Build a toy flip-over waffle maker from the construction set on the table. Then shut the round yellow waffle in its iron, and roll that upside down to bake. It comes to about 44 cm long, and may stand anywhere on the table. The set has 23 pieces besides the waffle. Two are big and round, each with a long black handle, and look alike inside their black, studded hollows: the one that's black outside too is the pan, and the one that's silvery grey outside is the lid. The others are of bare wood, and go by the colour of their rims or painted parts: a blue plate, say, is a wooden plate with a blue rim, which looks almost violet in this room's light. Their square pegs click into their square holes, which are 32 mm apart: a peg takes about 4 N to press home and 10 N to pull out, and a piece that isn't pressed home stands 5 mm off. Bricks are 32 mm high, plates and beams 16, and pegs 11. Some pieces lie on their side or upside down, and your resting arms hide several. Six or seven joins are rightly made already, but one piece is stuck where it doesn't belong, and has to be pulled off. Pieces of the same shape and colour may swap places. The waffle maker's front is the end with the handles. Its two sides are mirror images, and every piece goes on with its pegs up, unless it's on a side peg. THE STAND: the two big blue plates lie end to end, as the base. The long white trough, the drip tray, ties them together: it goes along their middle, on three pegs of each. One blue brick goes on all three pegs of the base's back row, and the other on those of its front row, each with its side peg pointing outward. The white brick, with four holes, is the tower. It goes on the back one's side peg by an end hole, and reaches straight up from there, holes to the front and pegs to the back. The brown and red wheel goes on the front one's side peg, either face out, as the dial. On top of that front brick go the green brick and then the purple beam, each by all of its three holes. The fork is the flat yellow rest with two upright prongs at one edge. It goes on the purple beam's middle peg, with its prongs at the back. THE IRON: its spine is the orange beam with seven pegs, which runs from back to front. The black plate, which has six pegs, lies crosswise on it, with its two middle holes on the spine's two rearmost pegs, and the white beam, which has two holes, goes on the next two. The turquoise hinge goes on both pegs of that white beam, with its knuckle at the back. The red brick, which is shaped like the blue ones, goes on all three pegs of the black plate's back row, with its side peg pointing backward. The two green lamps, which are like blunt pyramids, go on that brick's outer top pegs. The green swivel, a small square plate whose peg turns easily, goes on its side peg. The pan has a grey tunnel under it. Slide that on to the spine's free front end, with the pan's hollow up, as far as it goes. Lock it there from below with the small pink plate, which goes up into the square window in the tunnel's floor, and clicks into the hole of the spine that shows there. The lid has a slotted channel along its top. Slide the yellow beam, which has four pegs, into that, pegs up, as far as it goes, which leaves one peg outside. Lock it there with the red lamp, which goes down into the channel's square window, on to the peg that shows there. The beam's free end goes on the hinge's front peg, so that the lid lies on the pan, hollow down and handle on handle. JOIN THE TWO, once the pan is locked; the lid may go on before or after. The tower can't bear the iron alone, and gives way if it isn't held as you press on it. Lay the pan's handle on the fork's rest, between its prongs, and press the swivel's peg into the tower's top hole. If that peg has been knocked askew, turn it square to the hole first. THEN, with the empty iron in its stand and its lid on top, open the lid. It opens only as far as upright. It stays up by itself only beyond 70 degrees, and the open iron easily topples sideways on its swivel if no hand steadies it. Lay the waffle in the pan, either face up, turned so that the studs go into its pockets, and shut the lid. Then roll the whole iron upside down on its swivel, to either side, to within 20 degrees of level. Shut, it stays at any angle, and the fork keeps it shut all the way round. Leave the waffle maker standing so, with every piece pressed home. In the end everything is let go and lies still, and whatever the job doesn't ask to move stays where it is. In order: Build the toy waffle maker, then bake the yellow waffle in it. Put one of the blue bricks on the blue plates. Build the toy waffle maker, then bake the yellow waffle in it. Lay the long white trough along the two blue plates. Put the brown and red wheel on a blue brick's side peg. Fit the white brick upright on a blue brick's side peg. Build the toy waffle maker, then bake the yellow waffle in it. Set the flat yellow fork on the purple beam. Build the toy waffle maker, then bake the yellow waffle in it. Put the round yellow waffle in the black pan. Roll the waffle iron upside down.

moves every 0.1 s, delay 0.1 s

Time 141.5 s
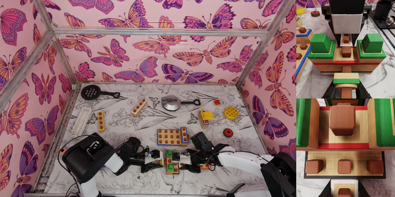C550 R544717324449586502501498600032 L522712325592540501499504400031

L504497501
L504497501
L504497501
L504497501
L504497501
L504497501
L501497501
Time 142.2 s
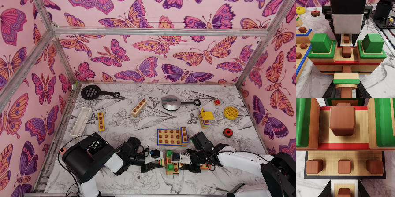C550 R544717324449586502502498600032 L522712325592540501500503400031

L497497500
L498496500
L498495499
L498494498
L498493499
L498492499
L498492498
L498492498
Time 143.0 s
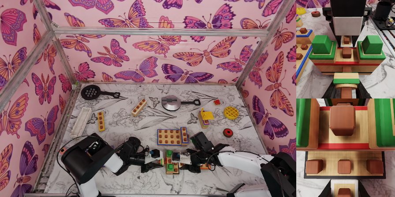C550 R544717324449586502502498600032 L522711325592539501500503400031

L498493498
L498494498
L498495498
L498496498
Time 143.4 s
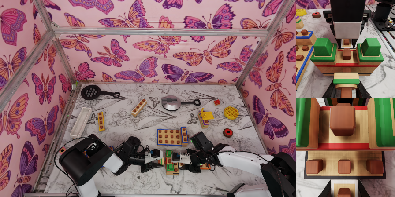C550 R544717324449586502502498600032 L522710325592539501500503400031

L498496498
L502499498
L506501499
L506501499
L505501499
L505500499
L505499499
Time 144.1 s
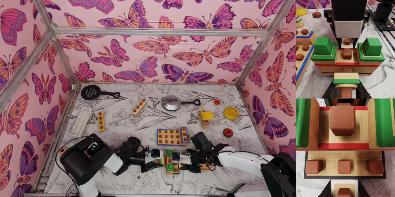C550 R544717324449586503502498600032 L522711325592539501500503400031

L505497499
L502497500
L501497500
L501497500
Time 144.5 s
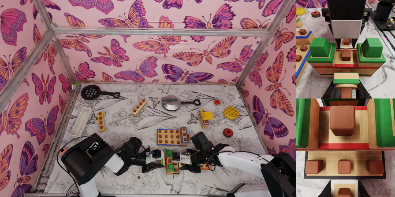C550 R544717324449586503502498600032 L523711325592540501500503400031

L501497500
L501497500
L501497500
L501497500
L501497500
L501497500
L501497500
L501497500
L501498500
L501497500
L501497500
L501497500
L501497500
L501498500
L501498500
L501498500
L501498500
R494498502501499503490 L509492500503503496490
R489494503502497506490 L516486500505504493490
R484489505503497508490 L518482500506505492490
R479485507505495511490 L518478500508505491490
R474481509506494513490 L518474500509506489490
R469477510507494516490 L520471500510506488490
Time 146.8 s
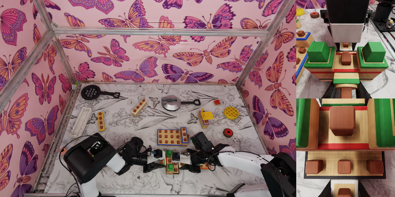C550 R544717324449586503501497600032 L525711325592539500499503400031

R470477510507494516490 L519471500510506488490
R470477510507494516490 L519471500510506488490
R470477510506494516490 L519471500510506488490
R470477510507494516490 L519471500510506488490
R478483507505495512490 L513481500507504492490
R486490505503497508490 L506492501504502496490
R493496502501498504490 L501499501501500499490
R501502499499500500490 L496507500499498502490
R500502499 L496506500
L496506500
L496506500
R500502499 L496506500
L496506500
L496506500
R500502499 L497506499
L497506499
L497506499
L497506499
L497506499
L496506499
L496506500
L496506500
L497506499
R500502499 L497506499
L497506499
L497506499
R500502499 L497506499
L497506499
L496506500
L496506500
L497506499
R500502499 L497506499
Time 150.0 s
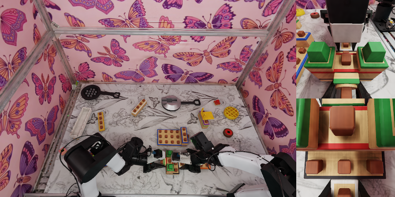C550 R544717324449586503501497600032 L525711325592539500499503400031

L497506499
L497506500
R500502499 L497506499
R500502499 L499503499500500501490
L501500500501500500490
L501500500501500500519
R500502499 L500500500501500500519
L500501500500500500515
R500502499 L500501497
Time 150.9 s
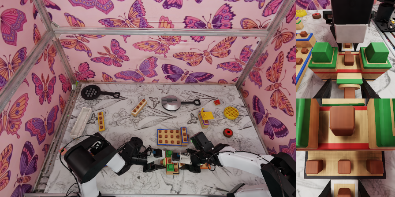C550 R544717324449586503501497600032 L525711325592539502500504400048

R500502499 L500501497
R500502499 L500501497
R500502499499501500518 L500501497
R500502499499501500518 L500501497
R500502499499500500514 L500501497
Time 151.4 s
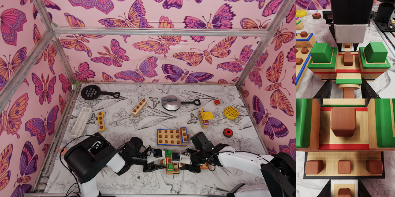C550 R544717325449586504501496600041 L525710325592538502500504400048

R501503495497500500500 L500502497
R502503495497500499500 L500502498
R501503495497500499500 L500502498
R505497495497500499500 L493500498
R509491495497500499500 L487497498
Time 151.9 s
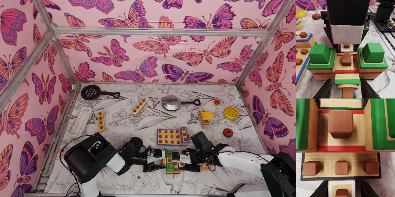C550 R544717325449586505501495600048 L525710325592538501500504400048

R514483495497500500500 L479494497
R515476496 L473492497
R513469499497501501500 L471493501500500502500
R510465500497502501500 L471496504499499504500
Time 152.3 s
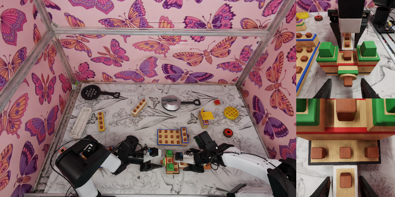C550 R548715324451587504502496600048 L521708326593537502500504400048

R508459509492512497500 L472503528495491509530
R508455516488522494500 L473508550491484513530
R509451521486532491500 L469510567489478516516
R512453519484538489500 L464513573488475519500
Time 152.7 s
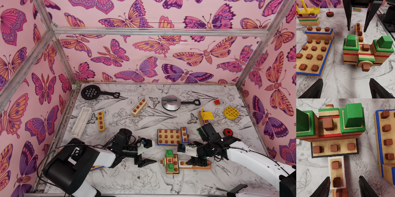C550 R550702329455589508513498599048 L512704338590541512512502401077

R517456513483541487500 L452519567485473521500
R520456510484543487500 L445521561482472522500
R522454506486544488500 L436519555481472522500
R524453503488545488500 L431516549480473522500
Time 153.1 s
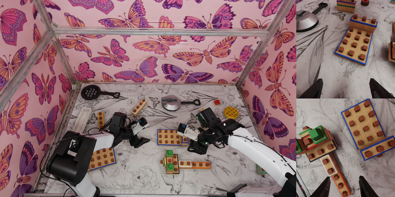C550 R553688338469594513549503587048 L500705363577556531539497408077

R523457500490541490500 L424514540479473522500
R522462497492537491500 L420513532478473521500
R520472494494529493500 L415511521476474521500
R516478493495524494500 L413509513475474520500
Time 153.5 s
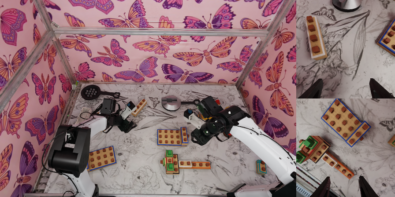C550 R558674341484597517577502564048 L478704381556572542565494424077

R511486493496516496500 L411505501474475519500
R506490495497510498500 L411502491473476518500
R504493496498506500500 L411500480472477517500
R501493497499504501500 L412497472471477516500
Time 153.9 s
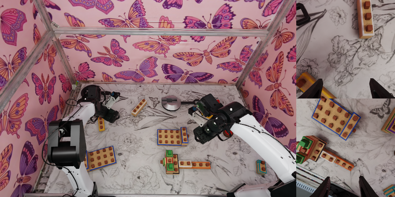C550 R561672339492598516585499552048 L451701389532586540584494445077

R500492498500503502500 L415495461470478515500
R499492499 L418492454469479514500
R499492499 L422491445468480512500
R499492499 L425489438467480511500
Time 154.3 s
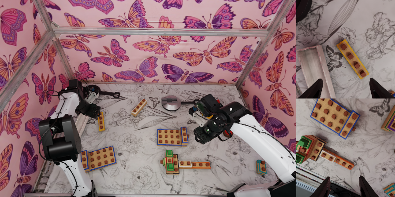C550 R562672339492599515586499551048 L423696385511595528595498468077

R499492499 L445504442471485508500
R499492499 L464518449475490505500
R499492499 L485529461481495502500
R499494499 L495533472486498501500
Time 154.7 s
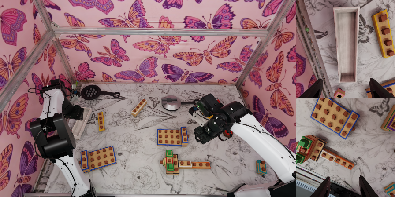C550 R562671339492598515586499550048 L404696375500599511599501484077

R499497499 L499524479489499501500
R499498498 L498514486492500501500
R499498499 L498506489494500501500
R499498499 L498505488494499501500
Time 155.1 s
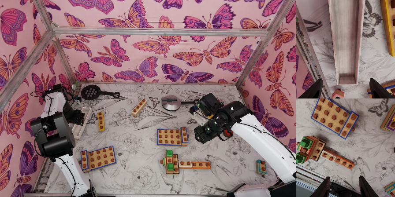C550 R562670339492598516587499550048 L404702372500600505599500485077

R499498499 L499505487494500501500
R499498499 L499505487493500501500
R499498499 L500505486493500500500
R499498499 L500505486493500500500
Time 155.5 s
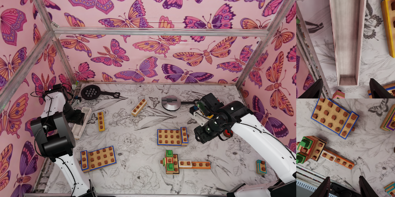C550 R562670339492598516587499550048 L404702372500600506599501485077

R500498499 L500505485493499500500
R500498500 L500505486493500500500
R500498500 L500505486493500500500
R500498500 L500505486493500500500
R500498500 L500505486493500500500
R500498500 L500505486493500500500
R499498500 L501505486493500500500
L501504488494500500500
L501503491496500500500
L501502494
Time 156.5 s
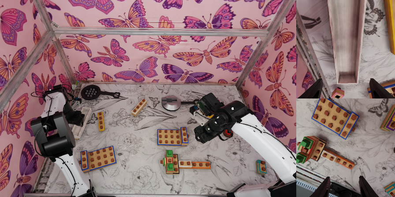C550 R562670339492598516587500550048 L404702370500600503599501485077

L501502495
L501501496
L500500497
L500500497
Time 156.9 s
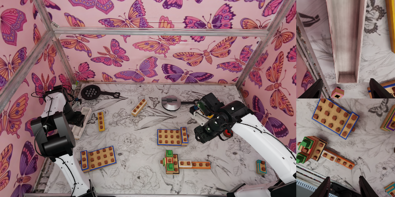C550 R562670339491598516587500550048 L404703369500600501599501485077

L500500498
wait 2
L501511499
L502523499499499500500
L501530500
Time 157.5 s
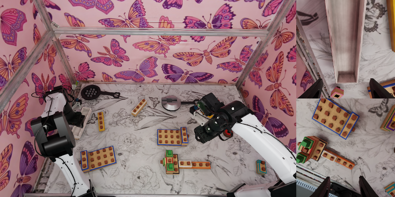C550 R562670339491598516587500550048 L405704368500600500599500485077

L499529504
L497522508503499502500
L497516509504499502500
L497511509503499502500
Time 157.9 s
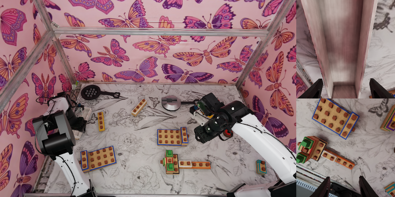C550 R562670339491598516587500550048 L405713366501600497599499485077

L497509508503499501500
L497506506
L498503505
L499501504
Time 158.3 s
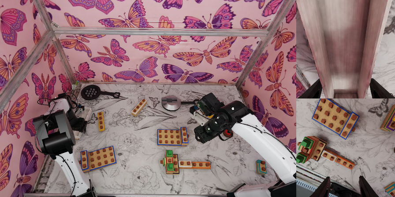C550 R562670339491598516587500550048 L405716368500600498599500485077

L500501504
L500501504
L500501503
L499501503
L499501503
L500501503
L500501503
L500501503
L499501503
L499501503
L499501502
L500501502
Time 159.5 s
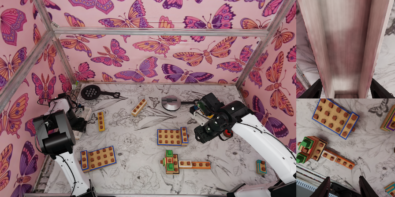C550 R562670339491598516587500550048 L405716368500600499599500485077

L500501502
L500501502
hold
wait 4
L500500500500500500460
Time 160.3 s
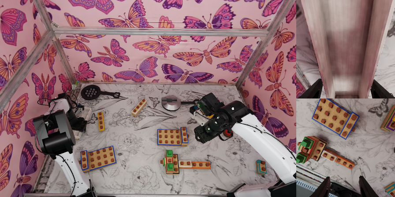C550 R562670339491598516587500550048 L404716368499600500599501486077

L500500500500500500460
L500500500500500500477
L500500500500500500486
L500500500500500500485
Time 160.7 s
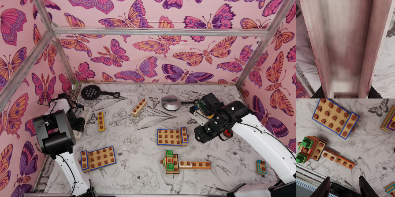C550 R562670339491598516587500550048 L404716369499600500599501486052

L500500500500500500485
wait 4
L500490500
L500480500
L513467495500507500490
L525455492500514501490
L544451484502525501490
L558450477504535501490
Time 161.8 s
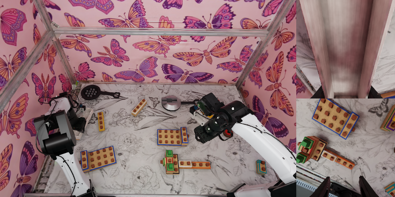C550 R562670339491598516587500550048 L408712366500600497598499480052

L563460465503540500490
L561470458501543500490
L554479455501543500490
L550483453501544499490
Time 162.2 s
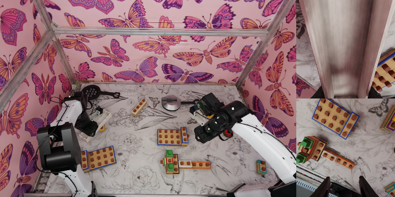C550 R562670339491598516587500550048 L428702356499600498583500445052

L544487451502544499490
L540491449502544499490
L531499455502538499490
L523505462502533499490
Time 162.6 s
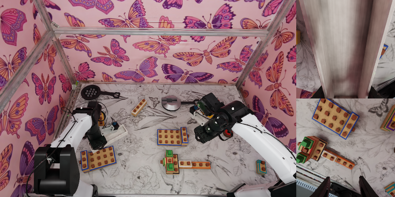C550 R562670339491598516587500550048 L443700340499600498552499415052

L512510480502521499490
L506513494503513499490
L503507505505507499490
L502501507505505499490
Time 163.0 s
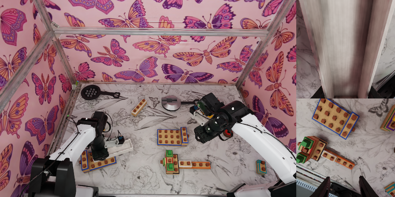C550 R562670339491598516587500550048 L447705331499600496535497406052

L502497506504504499490
L502496504503503499490
L502496503503503499490
L502496502503503499490
